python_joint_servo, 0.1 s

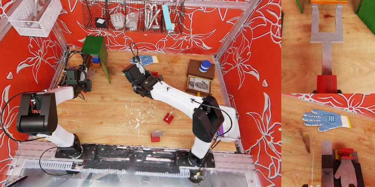R joints 50 105 85 -27 41 20, 384 -6 204, 83 -2 -56, 13 -97 22, 43. L joints 5 91 42 2 4 4, 392 327 65, 68 -1 -74, -1 -100 0, 20. Camera -118 -13 857, 50 1 -86, 6 -100 2
right.servo_j([0.880, 1.834, 1.479, -0.478, 0.714, 0.351])
right.gripper.move(0.043)
left.servo_j([0.080, 1.582, 0.726, 0.030, 0.071, 0.062])
left.gripper.move(0.020)

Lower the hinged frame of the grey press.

right.servo_j([0.875, 1.843, 1.486, -0.473, 0.708, 0.346])
right.gripper.move(0.042)
left.servo_j([0.077, 1.573, 0.731, 0.031, 0.074, 0.065])
left.gripper.move(0.000)
